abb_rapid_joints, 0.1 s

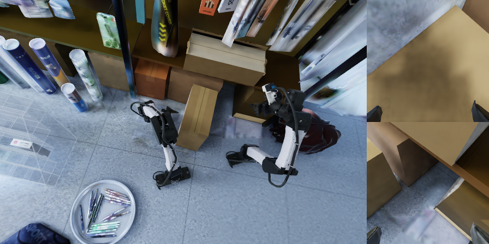R joints -19 58 98 -85 -19 -25, 200 -238 397, 74 10 -66, 21 -97 9, 91. L joints 10 120 77 -73 59 -12, 323 140 93, -7 -88 -47, 63 -40 66, 92. Camera -118 380 1186, 34 -24 -91, -29 -95 15
T_ROB_R: MoveAbsJ [-19.0,58.0,98.5,-85.4,-19.2,-25.0], vmax, fine, tool0;
T_ROB_R: g_MoveTo 90.9;
T_ROB_L: MoveAbsJ [9.8,120.3,77.2,-72.8,59.4,-12.1], vmax, fine, tool0;
T_ROB_L: g_MoveTo 91.8;

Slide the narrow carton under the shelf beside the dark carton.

T_ROB_R: MoveAbsJ [-18.7,58.0,98.3,-85.4,-19.4,-24.6], vmax, fine, tool0;
T_ROB_R: g_MoveTo 91.8;
T_ROB_L: MoveAbsJ [9.2,122.1,76.9,-73.5,60.4,-12.2], vmax, fine, tool0;
